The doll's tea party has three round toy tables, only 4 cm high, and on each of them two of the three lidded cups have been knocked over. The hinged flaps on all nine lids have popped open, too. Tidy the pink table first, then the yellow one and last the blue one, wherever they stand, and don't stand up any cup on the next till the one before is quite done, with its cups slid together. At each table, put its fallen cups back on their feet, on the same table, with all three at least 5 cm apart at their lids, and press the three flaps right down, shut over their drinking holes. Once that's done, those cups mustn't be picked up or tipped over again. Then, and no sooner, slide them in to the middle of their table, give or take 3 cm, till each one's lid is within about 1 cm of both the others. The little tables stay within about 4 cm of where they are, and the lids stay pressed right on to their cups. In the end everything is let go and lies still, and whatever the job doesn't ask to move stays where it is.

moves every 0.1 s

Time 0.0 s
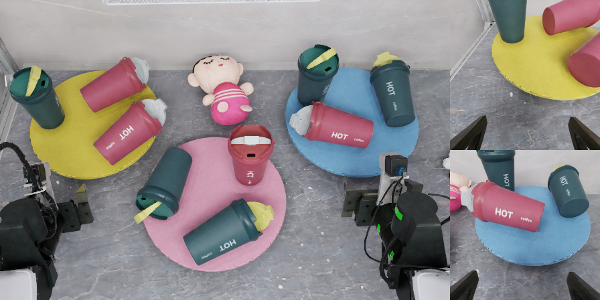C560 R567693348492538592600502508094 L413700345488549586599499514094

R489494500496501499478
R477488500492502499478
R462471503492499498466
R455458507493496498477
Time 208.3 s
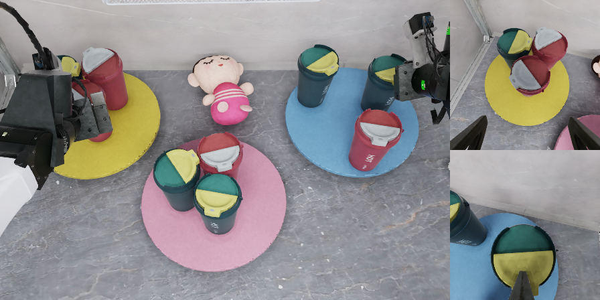C560 R583670395484567572598499521000 L429661365482567572597499525093

R498473505500506500500
R491462505505507500500
R480479494508512501500
R470481489513516502500
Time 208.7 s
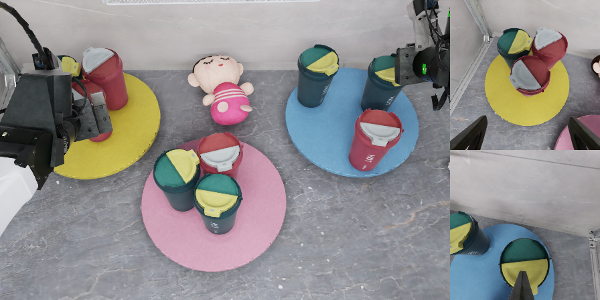C560 R580661395489564576599498516000 L429661365482567572597499525093

R465481486518521502500
R468478492522524503500
R476481496522529504514
R482487495520532505514
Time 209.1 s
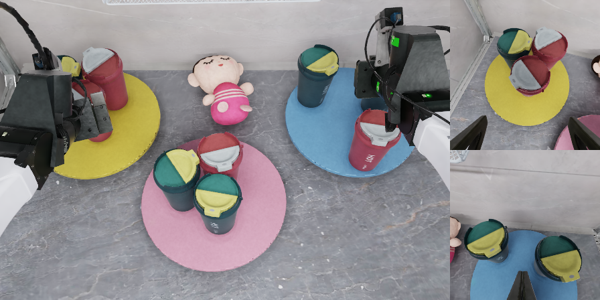C560 R564658390500553585600497502008 L429661365482567572597499525093

R486500495516534504533
R487511493512534503523
R495512495509529503512
R494518496507530501523
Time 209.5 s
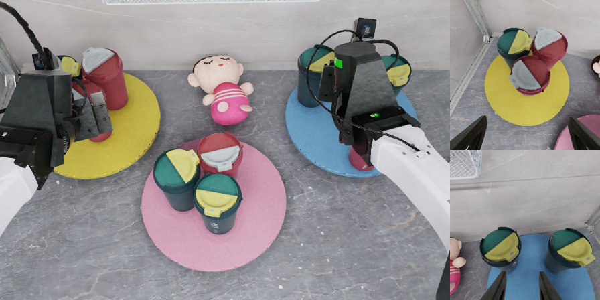C560 R554658388519544588598500479041 L429661365482567572597499525093

R489527497504531500523
R484535499503533499534
R478535498504532498523
R484536503504529497525
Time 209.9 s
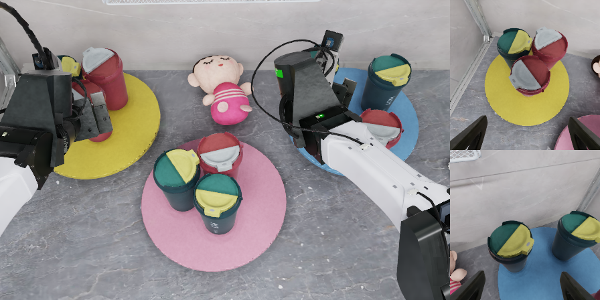C560 R544666389538541583591501458083 L429661365482567572597499525093

R492537509504526497514
R496538513504523496507
R501531508502518496500
R503529507501513496500
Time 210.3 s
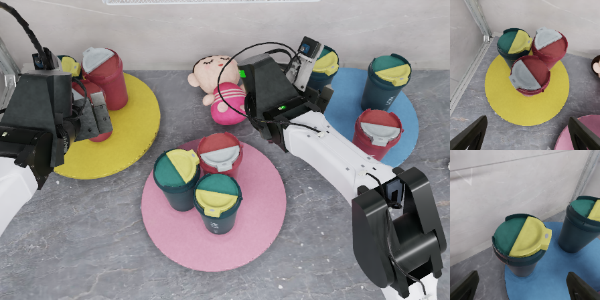C560 R539674395551539577583502444093 L429661365482567572597499525093

R502525506500510496500
R501523508501508497500
R503526506500507497500
R505529503498506496500
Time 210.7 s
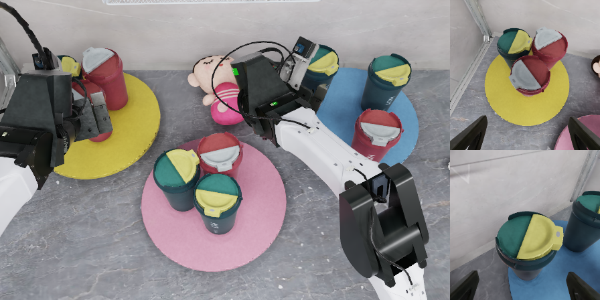C560 R538677398554538575581503441093 L429661365482567572597499525093

R507527502498505496500
R508524502499505497500
R508523502499505497500
R508523503499505498500
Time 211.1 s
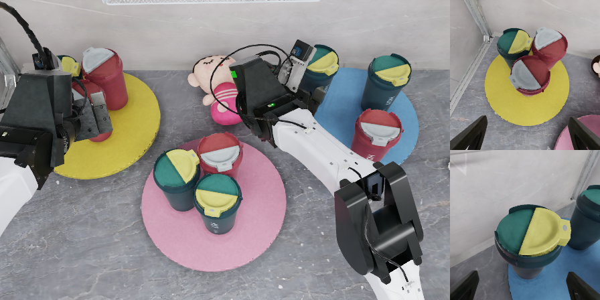C560 R538680399554539575581502441093 L429661365482567572597499525093

R507524503499505498500
R507523502499504498500
R508521501499504498500
R508518500499504498500
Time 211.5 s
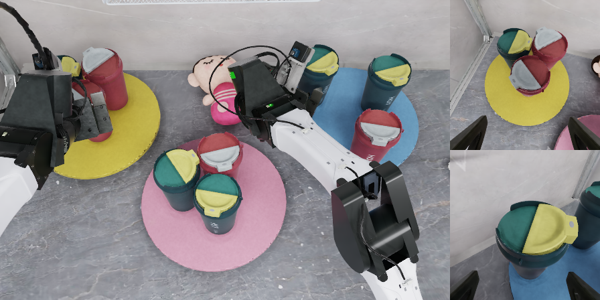C560 R537682399554539575580502441093 L429661365482567572597499525093

R508518500499504498500
R508518500499504498500
R508518500499504498500
R508516500500504498500
R507510500500504498500
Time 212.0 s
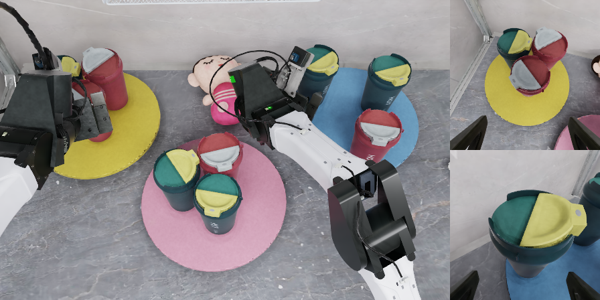C560 R538686400556540573580500439093 L429661365482567572597499525093

R505502499501503499500
R503498499
R501496499
R500497500
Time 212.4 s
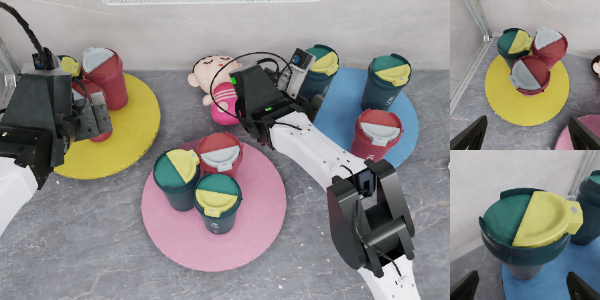C560 R539687399558539572578500438093 L429661365482567572597499525093

R500497500
R499498500
R499498500
R499498500
R499498500
R499498500
R499498500
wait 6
R505504508500499499500
R509507515499498498500
R512510521
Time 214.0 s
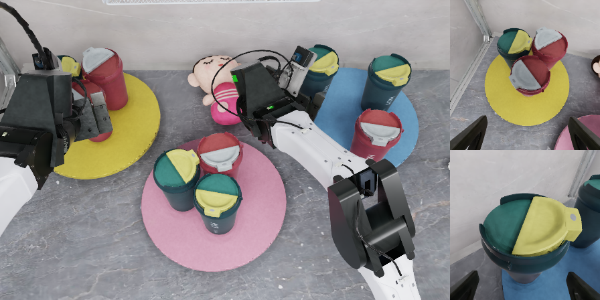C560 R541685401558537572578500437093 L429661365482567572597499525093

R511513519
R509517516498498499500
R506518512498498500500
R503515512
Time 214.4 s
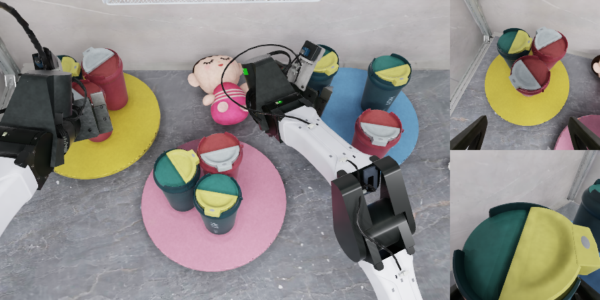C560 R545687405559537572577499436093 L429661365482567572597499525093

R504513512
R505513511
R505514511500498501500
R505514511
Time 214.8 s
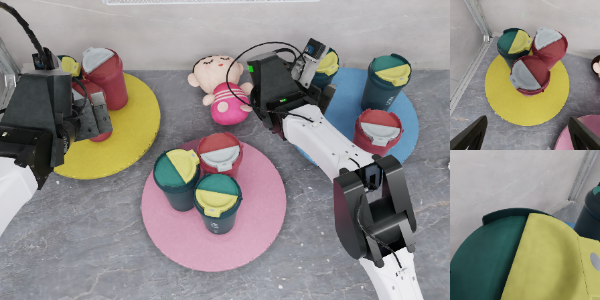C560 R547688407559537572577500436093 L429661365482567572597499525093

R503514510
R501513508
R499512506
R498511505
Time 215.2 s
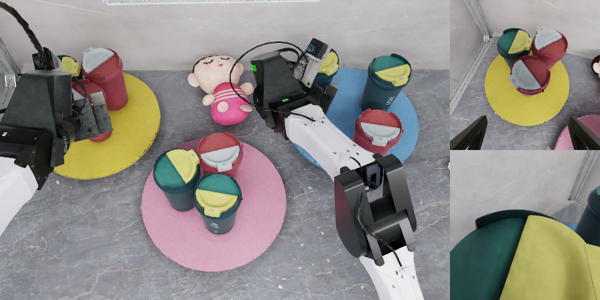C560 R548688408559537572577500436093 L429661365482567572597499525093

R497511505
R498511504
R498511504
R498511503
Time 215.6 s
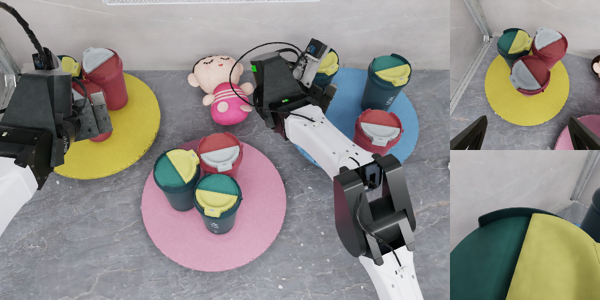C560 R548689409558537572578501437093 L429661365482567572597499525093

R499508502
R500505501
hold
hold
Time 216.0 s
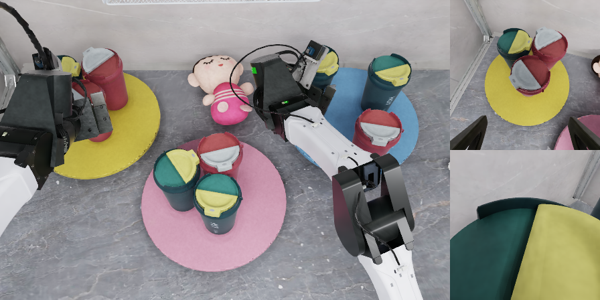C560 R548691409557538573578500438093 L429661365482567572597499525093

hold
hold
R501500499500501500471
R501500499500501500471
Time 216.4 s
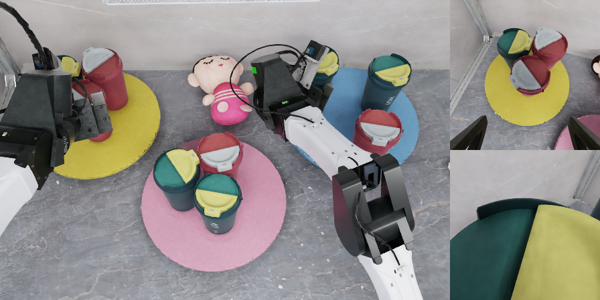C560 R548691409557538573578500438078 L429661365482567572597499525093

R501500499500501500484
R500500499500501500490
R501500499499501500490
R500500499499501500490
R508490497502500501490
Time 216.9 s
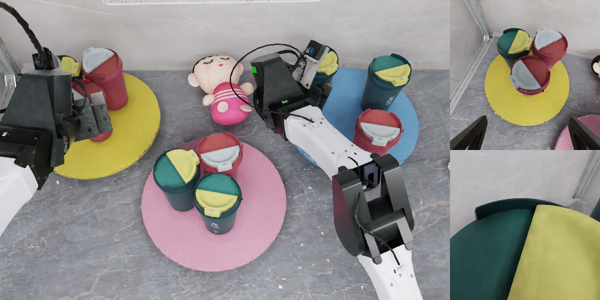C560 R548691409558538573578500438075 L429661365482567572597499525093

R516480495505500502490
R523481492504499502490
R529482492
R527487494502500500490
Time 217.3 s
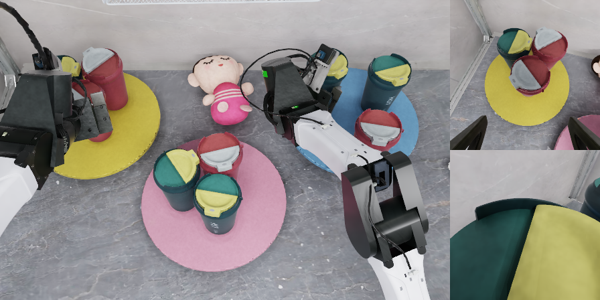C560 R553691407557537573578502437075 L429661365482567572597499525093

R522491495502500500490
R516494496501499500490
R512496495499498499490
R510497496
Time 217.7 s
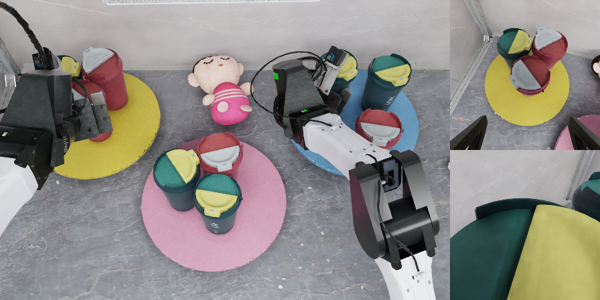C560 R557691406557536573578503438075 L429661365482567572597499525093

R512499496
R513501495
R515503495497500499490
R516504495496501499490
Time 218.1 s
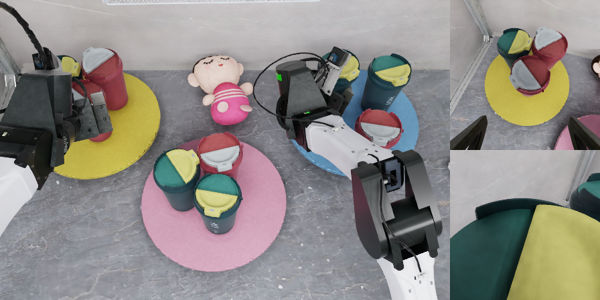C560 R558691406557535574578503438075 L429661365482567572597499525093

R517506494496501499490
R515506494495501499490
R512506493496500499490
R510506493495500498490
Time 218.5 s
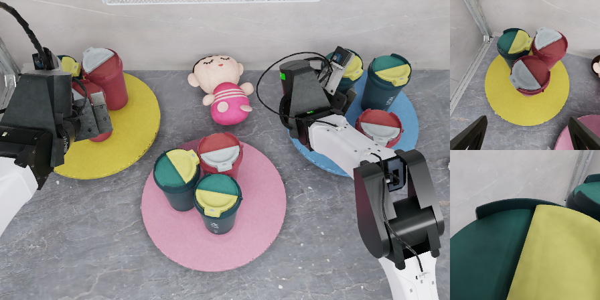C560 R560691406558535574578504437075 L429661365482567572597499525093

R510506493495500498490
R510506493495500498490
R510506493495500498490
R509506494495500498490
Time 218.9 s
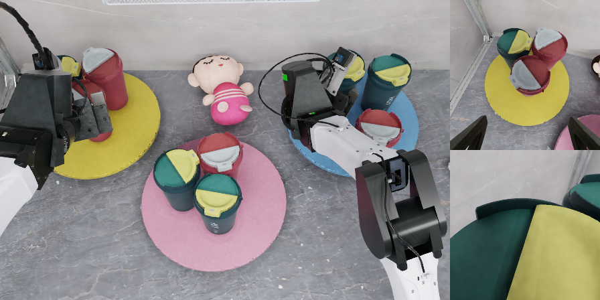C560 R561691406558536574578504437075 L429661365482567572597499525093

R506506495495500498490
R503506496496500499490
R501505497497500499490
R501505497497500499490
R500505497497500499490
R500504497
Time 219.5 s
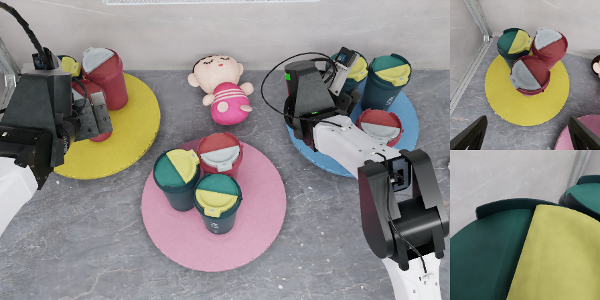C560 R562691405558536573578503437075 L429661365482567572597499525093

R500504497
R500504498498500499519
R500504498498500500519
R499502499499500500514
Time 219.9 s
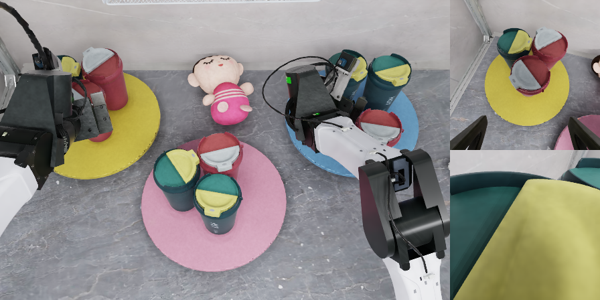C560 R564695403559540570577496437093 L429661365482567572597499525093

R494491506505499502500
R493489507506499502500
R493489507506499502500
R493489507506499502500
R494489507506499502500
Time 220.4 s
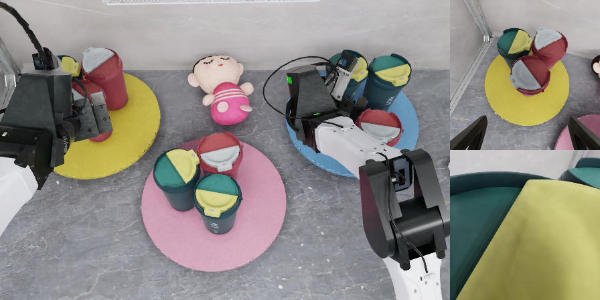C560 R564695403559540570577496437093 L429661365482567572597499525093

R488486494505500502500
R482484481503502501500
R476479472502500500500
R472471467
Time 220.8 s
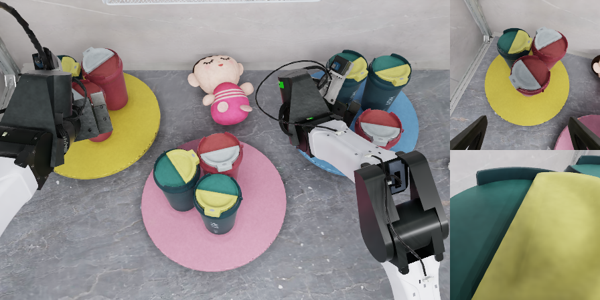C560 R558694400557540572579498438093 L429661365482567572597499525093

R473460465502497499500
R476456464502496499500
R477456461501493498500
R475458461500491498500
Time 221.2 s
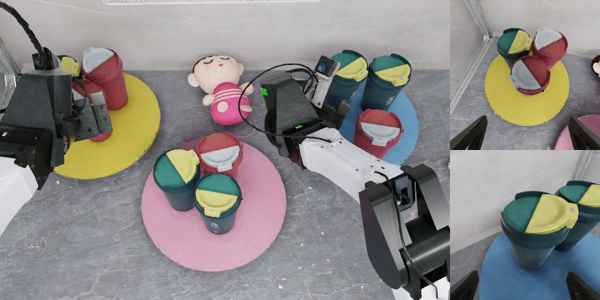C560 R548682391551538577583501444093 L429661365482567572597499525093

R475460460501488498500
R476461461501486499500
R480465462501483499486
R482467466501481500486
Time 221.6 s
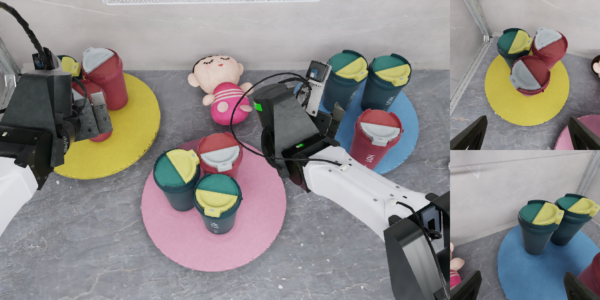C560 R540671379540537584590501457083 L429661365482567572597499525093

R493474463501479500461
R501479461500478500469
R505484464500480499483
R509487467502480500500
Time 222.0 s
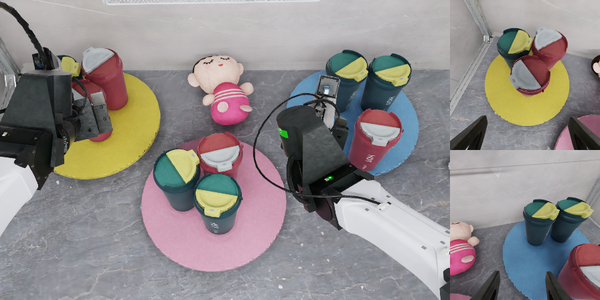C560 R540665367523537590597501475049 L429661365482567572597499525093

R514493468502480500500
R518499470501482499500
R521502473502483500500
R520504474504482500500
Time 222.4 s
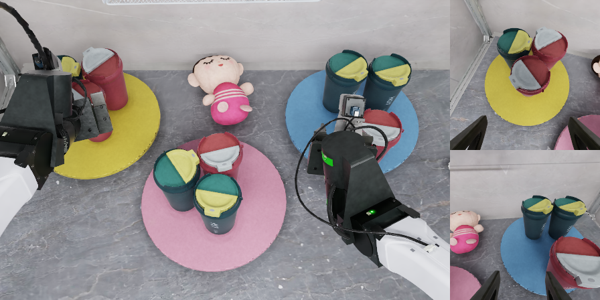C560 R548665357509537592600501490048 L429661365482567572597499525093

R519508477504484500500
R520512480505485500500
R519514484506486501500
R517514486506488500500
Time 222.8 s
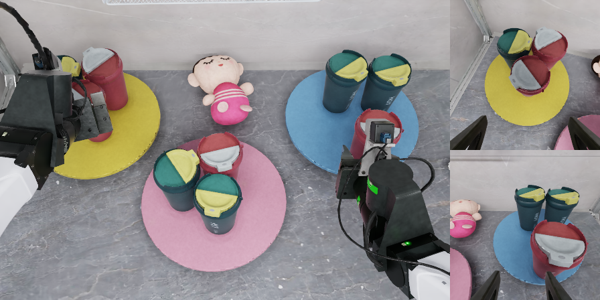C560 R558672350500537593600501500048 L429661365482567572597499525093

R516517490506490500500
R514518493506491500500
R517522494506493500500
R516529495504495500500
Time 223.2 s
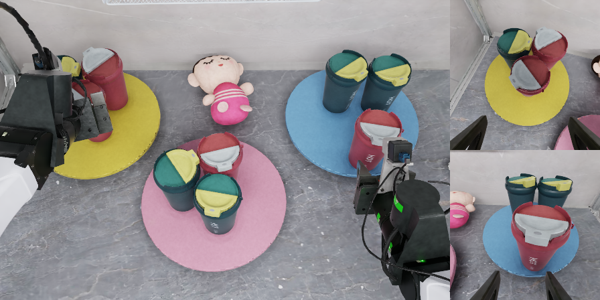C560 R566681347497535594600501504048 L429661365482567572597499525093

R512532495503495499500
R508527495503496499500
R507520496503497500500
R504508498504497500500
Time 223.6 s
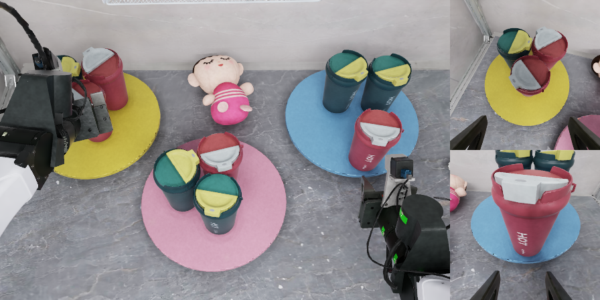C560 R570692346495537593600500505048 L429661365482567572597499525093

R504505497503498500500
R504507495501499500500
R504512493
R504514492498500500500
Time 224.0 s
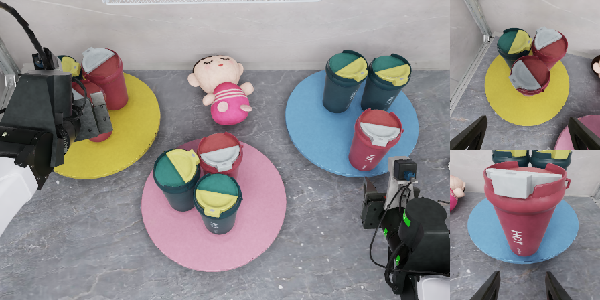C560 R571693346496536593600500505048 L429661365482567572597499525093

R503511493
R501503500
R500498505502499500500
R500498505
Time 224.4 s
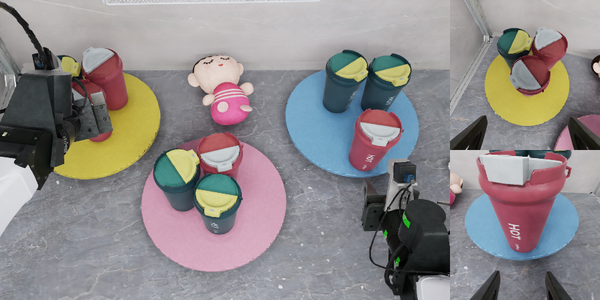C560 R572695346496537593600500504048 L429661365482567572597499525093

R500496505
R500495503
R500496502
R500496502
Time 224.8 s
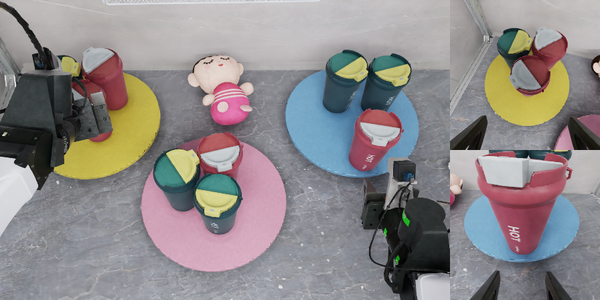C560 R572695347496537593600500504048 L429661365482567572597499525093

R500497502
R500497501
hold
hold
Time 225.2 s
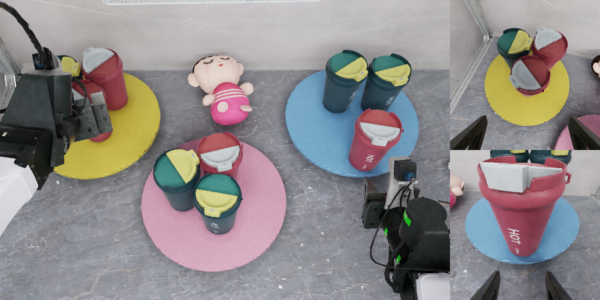C560 R572694347495535593600500505048 L429661365482567572597499525093

hold
hold
hold
R499502513
R498504525
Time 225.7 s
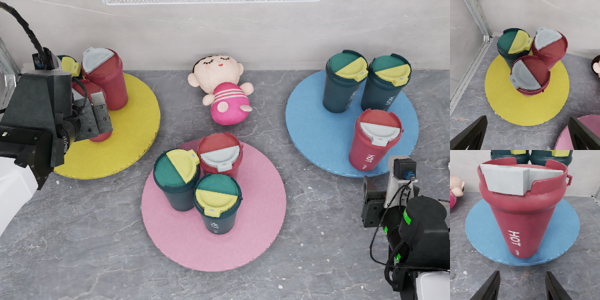C560 R572694349495535593600500505048 L429661365482567572597499525093

R497506533
R496506531
R496505527
R496505526
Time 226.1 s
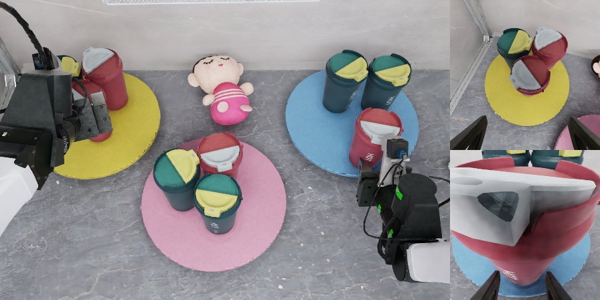C560 R571696360495535594600500505048 L429661365482567572597499525093

R497505526
R497505526
R496505526
R496505526
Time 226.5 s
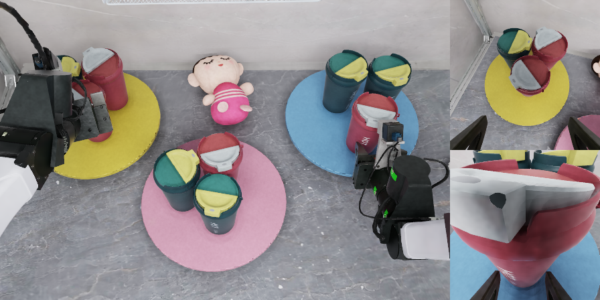C560 R571695369495533594600500506048 L429661365482567572597499525093

R497506522
R497507516
R498508509497501500500
R498508505497501500500
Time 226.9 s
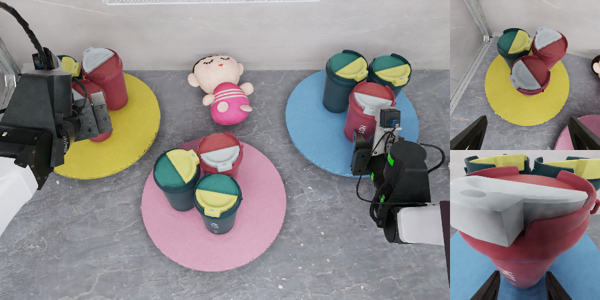C560 R571694375495532595600500506048 L429661365482567572597499525093

R498509502497501500500
R498509500497501500500
R498509499497501500500
R498509499497501500500
R498509499497501500500
R498509499497501500500
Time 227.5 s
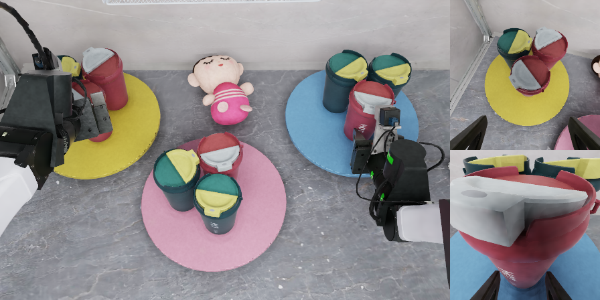C560 R571694376495532595600500506048 L429661365482567572597499525093

R498509499497501500500
R499508498497500500500
R500505485496500500500
R501502472496500500500
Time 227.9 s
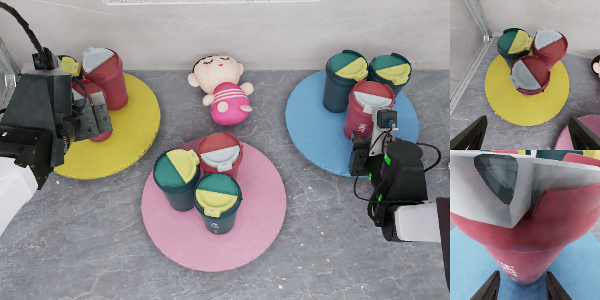C560 R570698374495535593600500505048 L429661365482567572597499525093

R503496466491499499500
R504485467487499499500
R505471476486499499521
R506470477483499499521
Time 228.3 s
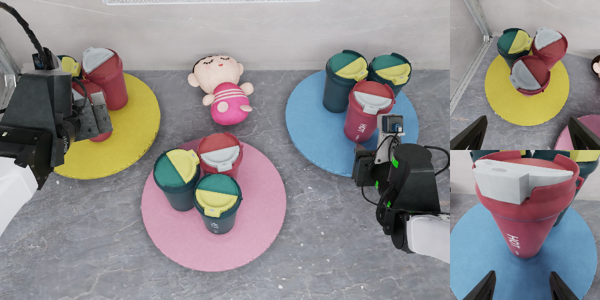C560 R571692367495545589600500505063 L429661365482567572597499525093

R505470480481499499534
R505470481480500499523
R503464482480500499514
R501458483480500499500
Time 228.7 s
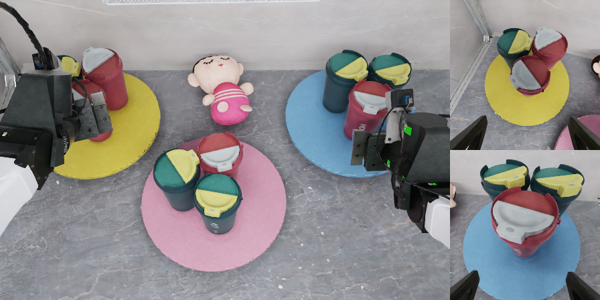C560 R571678366496556583600500505092 L429661365482567572597499525093

R499448488483500499500
R496441490486499499500
R499462488489500499500
R499487484490500499500
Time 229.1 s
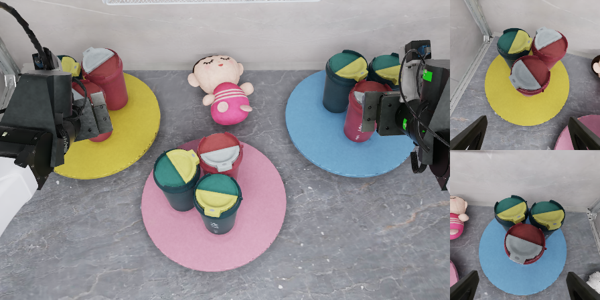C560 R570657368496561579600500505093 L429661365482567572597499525093

R500512482489500499500
R501514485491500499500
R500506491496500500500
R500502494
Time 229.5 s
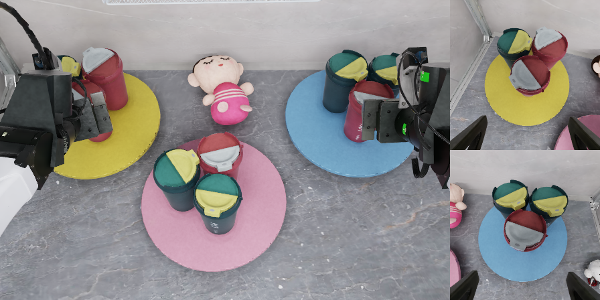C560 R570661365497567574600500505093 L429661365482567572597499525093

R500500496
R500499497
R500499498
R500499498
R500499498
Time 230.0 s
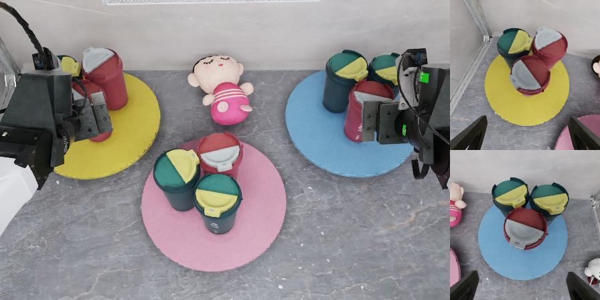C560 R570661364497568573600500505093 L429661365482567572597499525093

R499498499
R499497500
R500497500
R500498501
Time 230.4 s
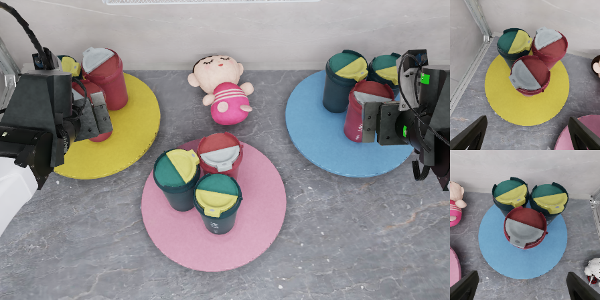C560 R570661364497568574600500505093 L429661365482567572597499525093

hold
hold
hold
hold
